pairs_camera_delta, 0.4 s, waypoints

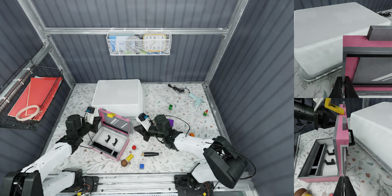R -61 174 793, -88 -2 48, 40 -58 71, 0. L -292 125 855, 36 -34 87, 92 31 -26, 3. Camera 867, -1 -64 -77

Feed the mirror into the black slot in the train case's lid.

R: position x=-1 y=-4 z=-1 rotation rx=+0.5 ry=-0.3 rz=+0.3 | L: rotation rx=+0.0 ry=+0.0 rz=+0.0 grip=-3
